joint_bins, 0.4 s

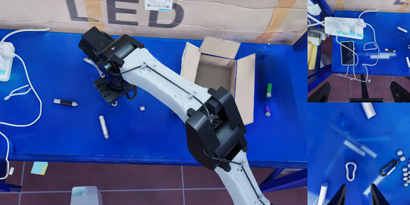R joints 44 135 118 -67 3 8, 356 25 48, 11 5 -99, 58 -82 3, 40. L joints 12 77 97 -84 5 11, 274 353 296, 44 0 -90, 0 -100 0, 95. Camera 0 -1 853, 37 -9 -92, -3 -100 8

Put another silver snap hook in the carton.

129 128 129 127 129 129 109 128 128 128 128 128 128 255
